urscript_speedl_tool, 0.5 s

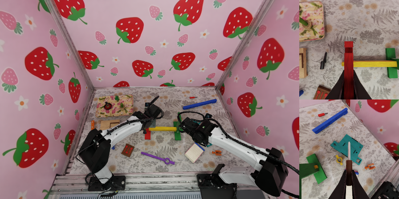R 317 733 345, 47 74 49, 81 -14 -57, 13. L -12 762 432, 3 86 52, 100 -1 -3, 16. Camera 893, 0 78 63, 100 0 0

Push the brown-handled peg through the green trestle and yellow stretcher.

speedl(in_tool([-0.104, -0.040, -0.042, 0.21, 0.13, -0.54]), a=5) # right
rq_move(255) # right
speedl(in_tool([0.000, 0.000, 0.000, 0.00, 0.00, 0.00]), a=5) # left
rq_move(255) # left
